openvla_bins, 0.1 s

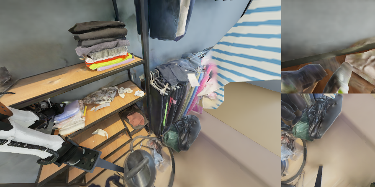R 532 -30 202, 19 33 92, 97 6 -23, 94. L -549 80 546, -18 -32 93, 95 -30 9, 29. Camera 768, -11 -74 -67

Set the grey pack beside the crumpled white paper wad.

128 128 128 128 128 128 255 128 128 128 128 128 129 65
